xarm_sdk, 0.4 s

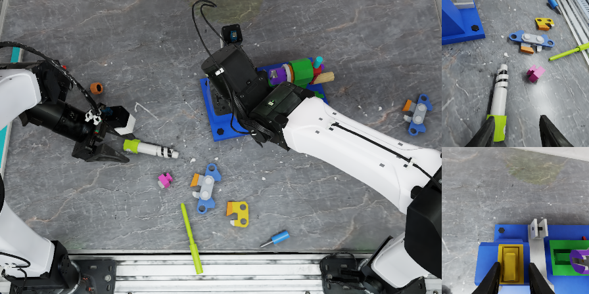R 366 -25 146, 68 15 -72, 22 -98 1, 32. L 254 192 71, -20 -73 -65, -98 14 14, 50. Camera 3 6 815, 32 -1 -95, -1 -100 1
right.set_servo_cartesian([365.8, -25.0, 146.0, 179.3, -44.1, 13.1])
right.set_gripper_position(288)
left.set_servo_cartesian([254.1, 191.8, 70.6, 167.5, -48.1, -88.8])
left.set_gripper_position(446)

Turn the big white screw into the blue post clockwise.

right.set_servo_cartesian([350.9, -26.9, 166.9, 180.0, -45.1, 13.0])
right.set_gripper_position(290)
left.set_servo_cartesian([271.2, 207.5, 55.9, 176.3, -44.6, -98.6])
